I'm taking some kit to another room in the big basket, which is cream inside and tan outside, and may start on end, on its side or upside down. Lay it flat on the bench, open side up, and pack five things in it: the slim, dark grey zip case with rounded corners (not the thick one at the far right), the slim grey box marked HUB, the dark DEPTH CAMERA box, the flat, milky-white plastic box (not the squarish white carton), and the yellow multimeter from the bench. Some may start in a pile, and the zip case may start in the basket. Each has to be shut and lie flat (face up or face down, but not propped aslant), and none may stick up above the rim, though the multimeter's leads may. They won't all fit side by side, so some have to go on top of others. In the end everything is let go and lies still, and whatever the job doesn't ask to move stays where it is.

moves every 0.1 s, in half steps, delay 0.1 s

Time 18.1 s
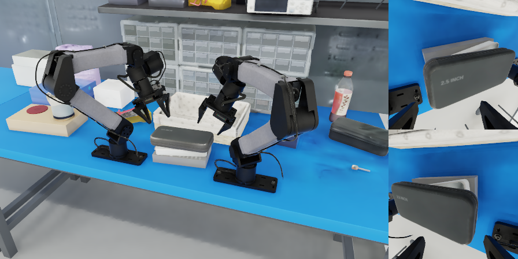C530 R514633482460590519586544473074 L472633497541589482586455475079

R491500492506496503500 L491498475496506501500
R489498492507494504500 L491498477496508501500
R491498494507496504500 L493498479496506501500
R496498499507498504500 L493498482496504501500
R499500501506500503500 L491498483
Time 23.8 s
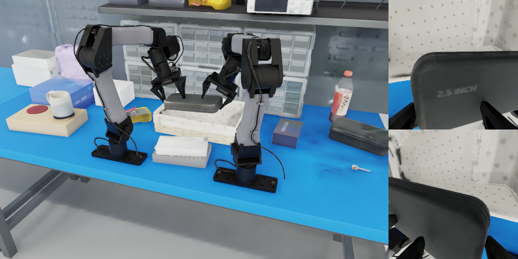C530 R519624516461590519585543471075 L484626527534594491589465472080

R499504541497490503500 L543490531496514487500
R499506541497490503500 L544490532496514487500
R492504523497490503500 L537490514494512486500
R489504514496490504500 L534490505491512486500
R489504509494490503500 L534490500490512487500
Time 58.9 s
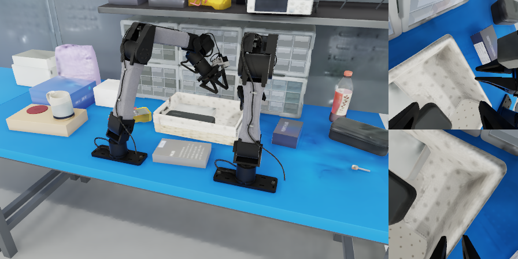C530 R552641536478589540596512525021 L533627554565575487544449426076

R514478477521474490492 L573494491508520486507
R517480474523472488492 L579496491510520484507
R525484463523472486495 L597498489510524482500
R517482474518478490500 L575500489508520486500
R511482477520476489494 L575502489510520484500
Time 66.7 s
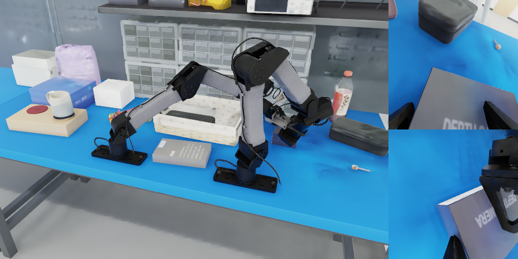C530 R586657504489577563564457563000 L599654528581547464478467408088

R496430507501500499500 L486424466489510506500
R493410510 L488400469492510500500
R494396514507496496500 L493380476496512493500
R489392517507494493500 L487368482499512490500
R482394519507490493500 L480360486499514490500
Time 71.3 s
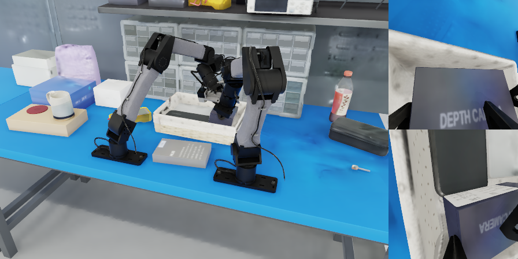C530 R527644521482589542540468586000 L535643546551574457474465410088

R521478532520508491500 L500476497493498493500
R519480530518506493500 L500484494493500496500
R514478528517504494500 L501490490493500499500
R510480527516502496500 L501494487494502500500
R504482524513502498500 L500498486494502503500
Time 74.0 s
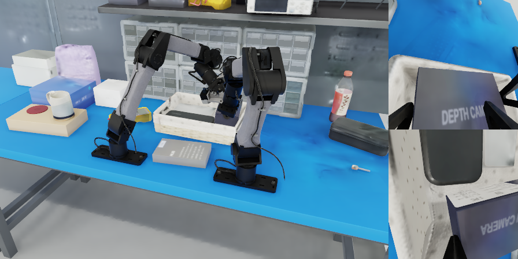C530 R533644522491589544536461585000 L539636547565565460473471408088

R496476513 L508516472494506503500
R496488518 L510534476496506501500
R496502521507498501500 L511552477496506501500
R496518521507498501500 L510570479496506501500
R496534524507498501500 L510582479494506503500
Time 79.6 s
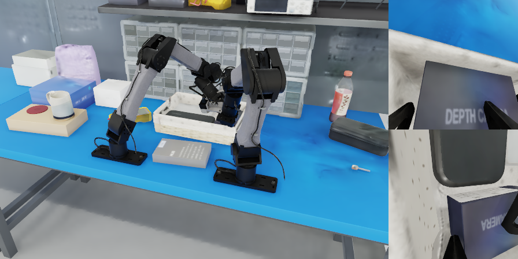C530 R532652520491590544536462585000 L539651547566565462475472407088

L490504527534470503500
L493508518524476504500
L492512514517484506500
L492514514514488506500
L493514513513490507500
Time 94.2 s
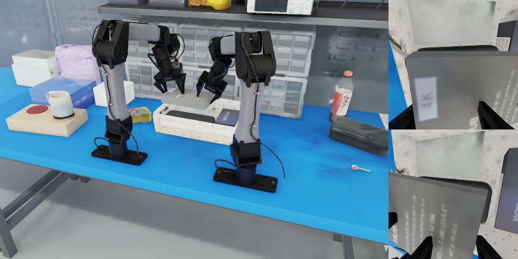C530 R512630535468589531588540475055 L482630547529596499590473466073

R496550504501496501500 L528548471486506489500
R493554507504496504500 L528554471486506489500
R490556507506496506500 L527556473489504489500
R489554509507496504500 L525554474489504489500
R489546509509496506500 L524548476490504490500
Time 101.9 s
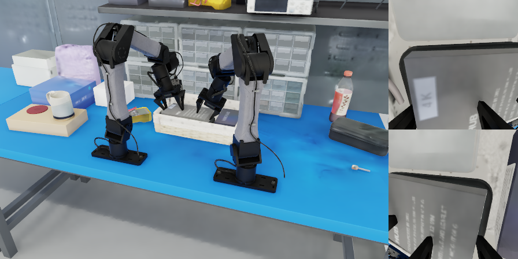C530 R512646533467590527588540475055 L482646545531595495589469467073

R517510489 L474508480492502506500
R517510489 L474508480492502506500
R515508487 L477506480493502507500
R514506489500502494500 L480508483493500507500
R517490486496502493500 L473492482493500510500
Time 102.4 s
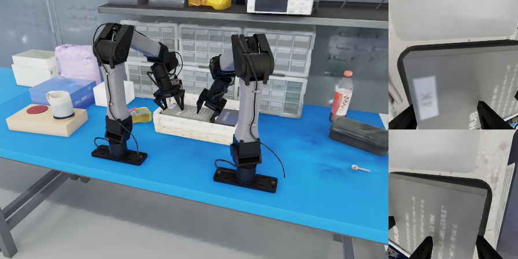C530 R512647533466590528588541476055 L482646544532594494588468465073

R518476481493502493500 L467476479492500511500
R522456477490500493500 L457454481493500513500
R528438471489498492500 L450434485496500516500
R542428466490490487500 L442434496507508515500
R559434451489486483500 L438446506516518515500
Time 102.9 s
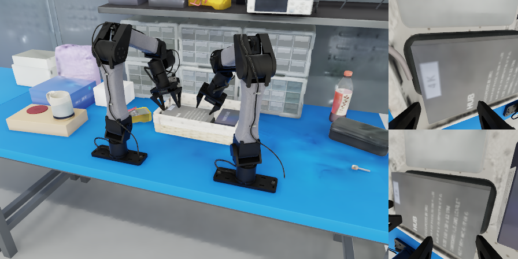C530 R511638533463587531588544481055 L478641542531594489588467464072

R581458434484482476500 L427474518527526518505
R594476424481478470500 L420492530536532518505
R601486420481474468500 L415504540544538518507
R601488420484472468500 L413516543547540518505
R597488419484472468500 L418518546548542517507
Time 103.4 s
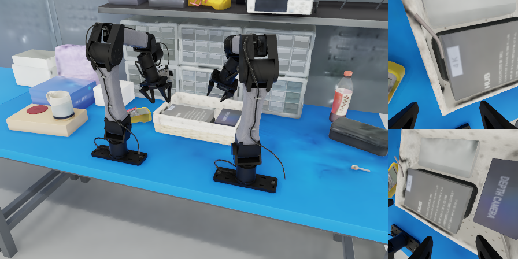C530 R523625530464587534592539496055 L466637544528596497581475447079

R593486417486470469500 L424514549550542515500
R588488419484470470500 L431510547551542514506
R587490417486470472500 L434510544552540512500
R583494416484470473500 L434512544552540512505
R578494414486470475500 L434512547552538512500
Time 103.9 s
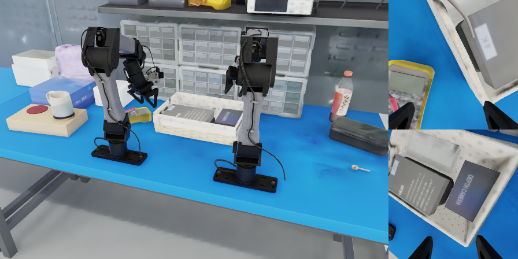C530 R540619524471589536596526513055 L453641547528595513567490426089

R570494417486472477500 L440512547552538512500
R560498419486474480500 L448510544550536512500
R545502426481478485500 L461504540543530511500
R535506430479482487500 L468500536537524508500
R526508436479488490500 L471500533531518508500
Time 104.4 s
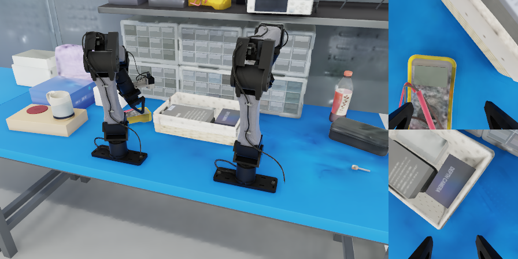C530 R553616518477589539595512528055 L442646550528592528551510415091

R525510438479492493500 L472502526527512507500
R521510439477496495500 L476500524524510507500
R518512442476496496500 L478498523521508507500
R509512445473498499500 L483494523518504507500
R509514450475502500500 L485494519514500506500
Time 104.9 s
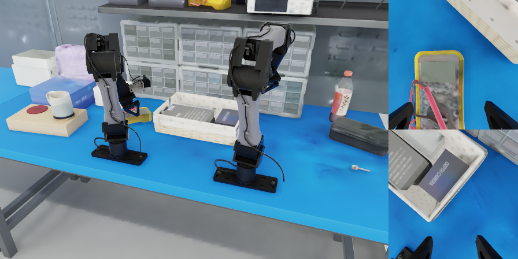C530 R558615515480589540594506534055 L438648551529589534544519412091

R509516453475506500500 L483496514509496506500
R515518456475510500500 L479498510506492506500
R512518456475510500500 L482498510506492506500
R508518455473508502500 L485498510506494506500
R504518456473508502500 L487498510506494506500
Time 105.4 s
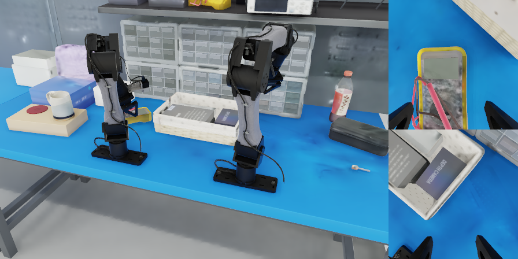C530 R559615515481589541594505534055 L436648552529589535544521413091

R504518456473508502500 L489496511506494506500
R504518456473508502500 L489496511506494506500
R502518455473508502500 L489496511506494506500
R502518458475506500500 L489496511504494504500
R501516462476506502500 L489498509503494506500
R498512470480504503500 L489500506501494504500
R497510477484502504500 L492500503
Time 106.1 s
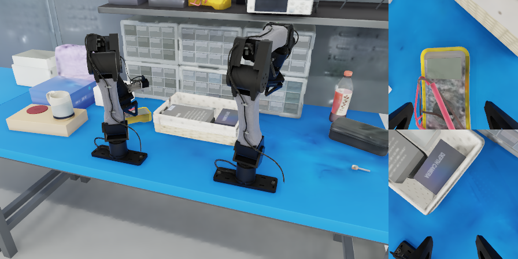C530 R560616512483592536595505532055 L436648553528588538544523413091

R496508484489502503500 L496500501
R496506490494502503500
R496502496
hold
hold
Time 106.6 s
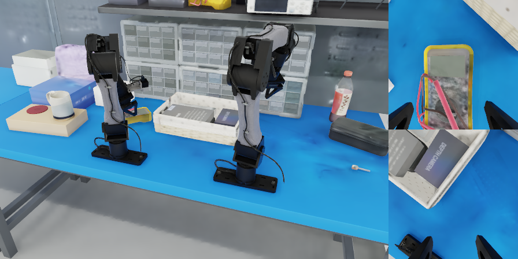C530 R560617509482593531595508531055 L435648553526589538546524414091

hold
L500516503
L497532509501502501500
L497546509
L496552510
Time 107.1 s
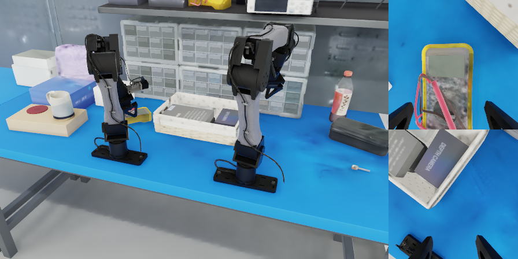C530 R560617509482593531595508530055 L435650553525589539546524414091

L494540517504502501500
L492524523506502503500
L488504533507502501500
L483496537504502501500
L485498530499504499500
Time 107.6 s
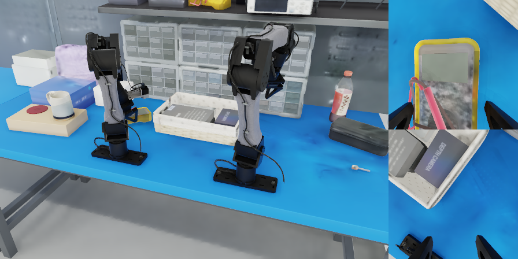C530 R560617509482593531595508530055 L434656555525588539546525415091

L489496528497504497500
L499498516493506493500
L506500506489506489500
L507502504483506486500
L509504503476508482500
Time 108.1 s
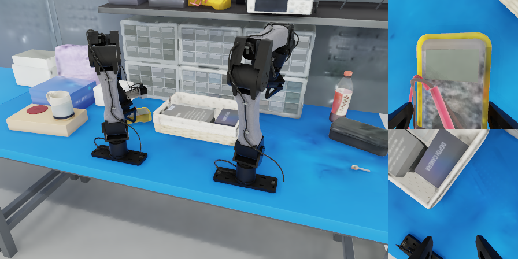C530 R560617509482593531595508530055 L432658556526590535548519414091

L509506503473508479500
L509506503473506479500
L511510497477506483500
L514514491482506487500
L510508496491506492500
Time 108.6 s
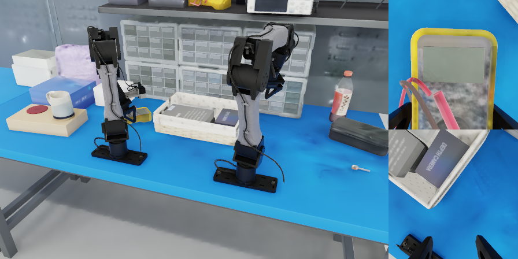C530 R560617509482593531595509530055 L432660556533592521549502413091

L508502500497506494500
L508500500499506496494
L508500500500506494494
L508500500499506496488
L507500501499506496488
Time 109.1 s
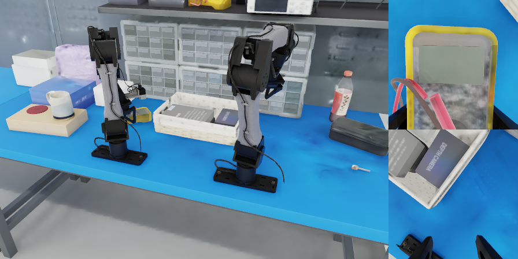C530 R560617509482593531595509530055 L432661556534592519549500413084

L507500501499506496488
L506500503501506496494
L506500506501506496494
L506500506501506496494
L507500504501504496504
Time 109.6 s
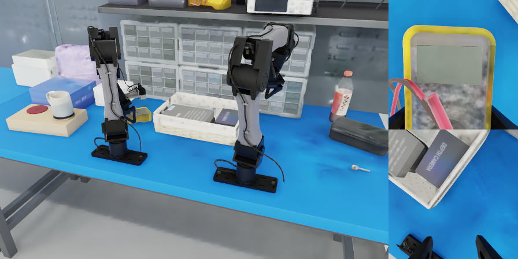C530 R560617509482593531595509530055 L432661556534592519549500413082

L506500503
L506500503
L507482499499502496500
L511464494496500496500
L515440490494500497500
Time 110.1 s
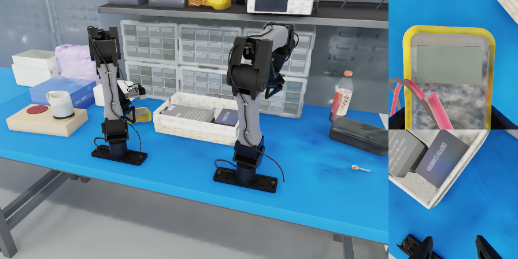C530 R560617509482593531595509530055 L432661556535592518547500412082

L521418484493498496500
L527400481496498496500
L527386479497496497500
L541378478497500497500
L555376478494506497500
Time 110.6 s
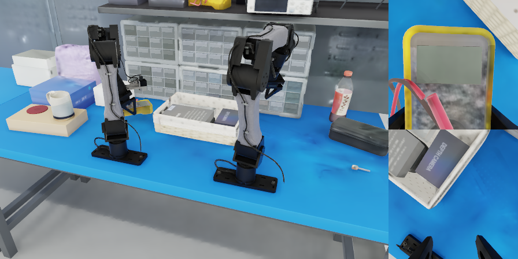C530 R560617509482593531595509530055 L435650556536592515544498410082

L571394480494510497500
L579410480494514497500
L569430478493510499500
L572440487496512499500
L575450495499512499500
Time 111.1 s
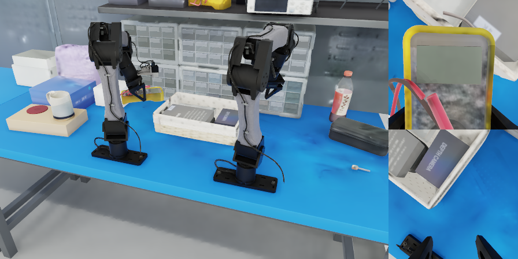C530 R560617509482593531595509530055 L449635558538592509528498404082

L582460502501516499500
L583470504500518497500
L585474505500520497500
L583474506501520499500
L588476505500522497500
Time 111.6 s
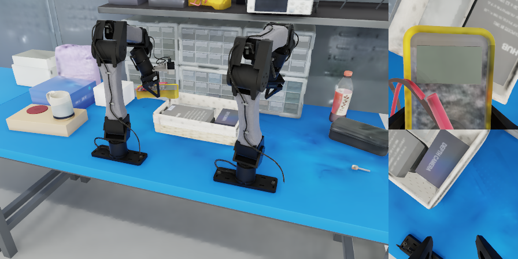C530 R560617509482593531595509530055 L466632559539592503507500400082

L588476502499524499500
L582478499499524499500
L582480496497524497500
L582480494496526499500
L579480494496526499500
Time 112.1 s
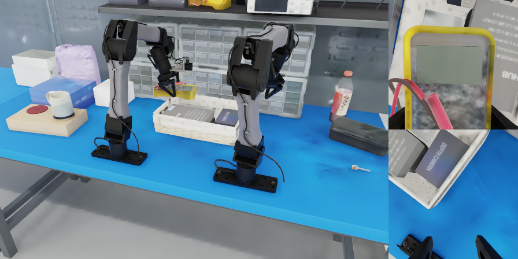C530 R560617509482593531595509530055 L484633562539592494486499401082

L574480497497524497500
L561480492497518497500
L548478491496514499500
L538476490496510499500
L532476490496508499500
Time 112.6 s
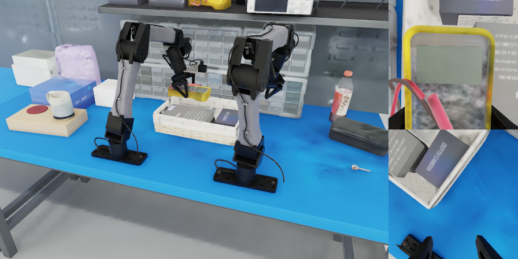C530 R560617509482593531595509530055 L498635564537592488469500405082

L523474486496504499500
L517474489
L513476490
L513476496497496497500
L513476496
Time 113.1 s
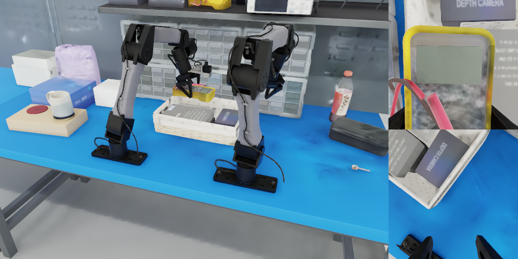C530 R560617509482593531595509530055 L502636566536592486465499406082

L516476496
L516474496500496497500
L511472491
L507472490
L506472491499494496500
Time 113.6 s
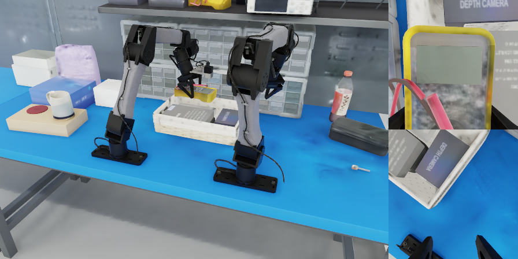C530 R560617509482593531595509530055 L504637567536592486464500407082

L506472491499494496500
L506472491499494496500
L506472491
L503474491
L501478490
L499482493
L499482496
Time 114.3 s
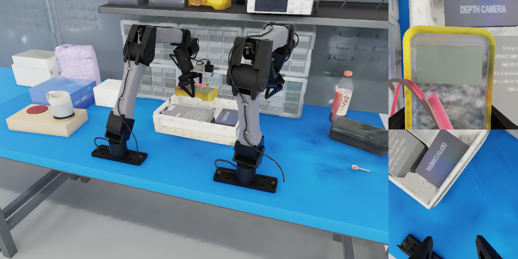C530 R560617509482593531595509530055 L504636566537592485466498406082

L499482499
L500484500
L500488500
L501494501
hold
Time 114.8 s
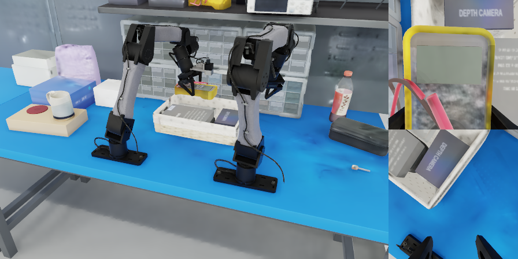C530 R560617509482593531595509530055 L504633566538591486466499406082

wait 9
L504516507503500500500
L506528511504500499500
L507550513
L507570513504500499500
L503584508
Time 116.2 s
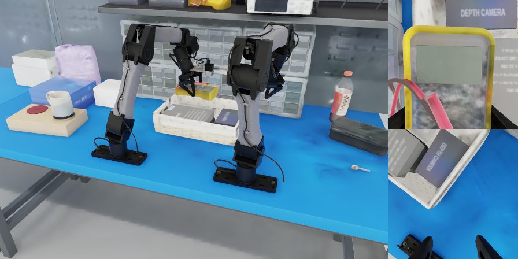C530 R560617509482593531595509530055 L505636566539591487466501406082

L501590507
L501584504501500501500
L501574504
L501558507501500501500
L497554503
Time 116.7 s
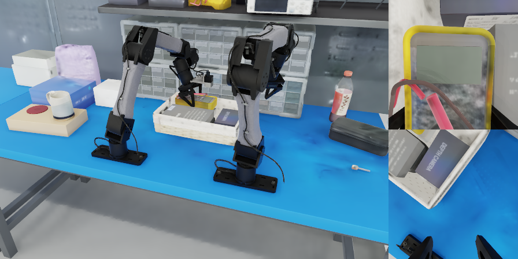C530 R560617509482593531595509530055 L505647565539591487466501406082

L496542501
L494536497496500504500
L494534497496500504500
L494532497496500504500
L494532497496500504514
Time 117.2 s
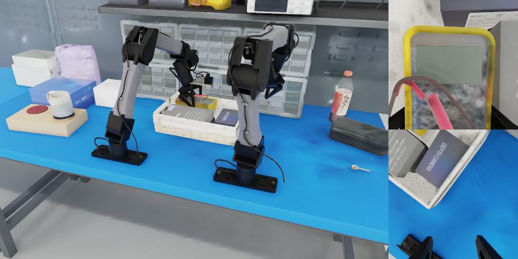C530 R560617509482593531595509530055 L505648566539591487466502406082

L494532497496500504507
L494534497494500506500
L492534500496500507500
L490534499496500507500
L490534499496500507500
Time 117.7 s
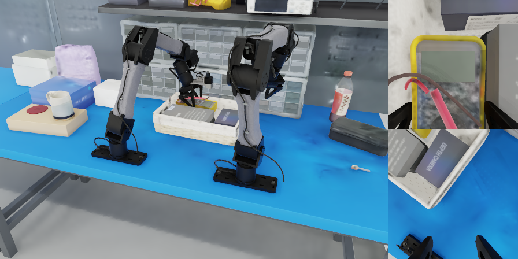C530 R560617509482593531595509530055 L505648565540591487466502406089

L490532499496498507500
L490530499496498507500
L486508492494498509500
L483484486492500509500
L484452482493498510500
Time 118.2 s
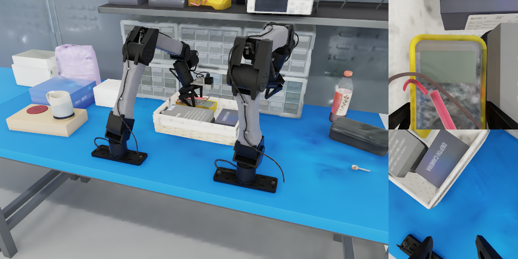C530 R560617509482593531595509530055 L505649565540591486466501406089

L487420479493498510500
L476406451492498511500
L465406424489498511500
L465412427496498507500
L471408447507498499500
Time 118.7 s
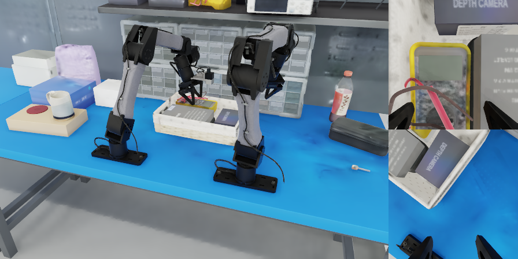C530 R560617509482593531595509530055 L505642561537591482465496406089

L477424469510498499500
L480446478506498500500
L483464480
L483468480
L483468480
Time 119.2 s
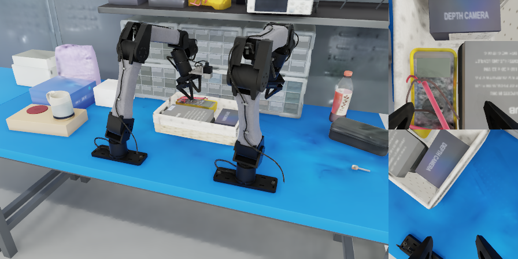C530 R560617509482593531595509530055 L504635559539591485465500406089

L483468480
L484470485
L487476487
L493488493
L497498497
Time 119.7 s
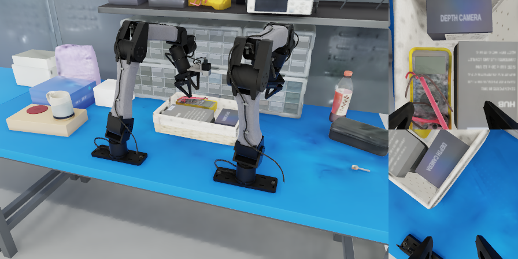C530 R560617509482593531595509530055 L502631556539591486466500406089

hold
hold
L503502503
L503500503
L503500503
L503500503
L503500503
L503500503
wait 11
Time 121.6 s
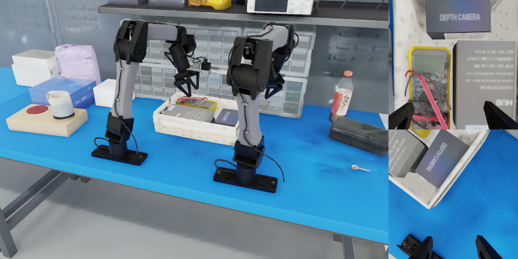C530 R560617509482593531595509530055 L501630556538591486466500406089

done
